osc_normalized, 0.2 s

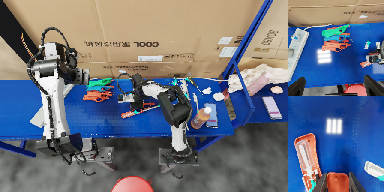R 284 41 23, -9 43 -90, 99 13 -3, 33. L 278 272 312, 47 -2 -88, 0 -100 2, 94. Camera -155 -32 951, 48 0 -88, 3 -100 2

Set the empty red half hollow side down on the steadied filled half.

[-0.003, -0.001, 0.001, -0.003, 0.004, 0.000, 0.44, 0.000, 0.000, 0.000, 0.000, 0.000, 0.000, -1.00]
